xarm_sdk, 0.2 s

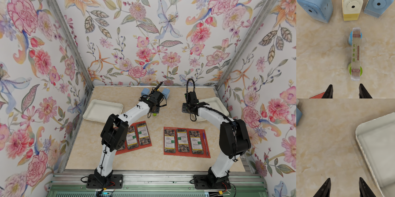R 449 -227 102, 57 -11 -82, -16 -99 2, 37. L 440 33 111, 53 -7 -85, -11 -99 1, 38. Camera -113 67 913, 63 -1 -78, 0 -100 1
right.set_servo_cartesian([449.1, -226.7, 101.9, 178.8, -35.4, -8.7])
right.set_gripper_position(346)
left.set_servo_cartesian([440.4, 33.1, 110.7, 179.3, -32.2, -5.7])
left.set_gripper_position(351)

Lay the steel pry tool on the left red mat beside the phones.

right.set_servo_cartesian([450.5, -225.6, 102.8, 179.4, -35.7, -8.7])
right.set_gripper_position(353)
left.set_servo_cartesian([453.6, 17.9, 114.3, 179.8, -35.7, -7.1])
